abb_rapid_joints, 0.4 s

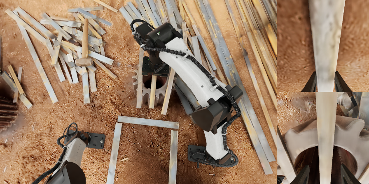R joints 42 127 131 -92 0 42, 315 -12 156, 1 2 -100, 0 -100 -2, 54. L joints -129 118 84 -57 0 -39, -238 4 19, 0 1 -100, -100 0 0, 30. Camera 49 -5 727, 29 9 -95, 12 -99 -6
T_ROB_R: MoveAbsJ [42.4,127.3,130.6,-92.1,-0.2,42.3], vmax, fine, tool0;
T_ROB_R: g_MoveTo 54.3;
T_ROB_L: MoveAbsJ [-128.5,118.2,84.2,-56.6,0.4,-38.6], vmax, fine, tool0;
T_ROB_L: g_MoveTo 30.2;

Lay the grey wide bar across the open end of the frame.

T_ROB_R: g_MoveTo 54.1;
T_ROB_L: MoveAbsJ [-128.4,117.8,84.4,-56.5,0.3,-38.8], vmax, fine, tool0;
T_ROB_L: g_MoveTo 0.0;
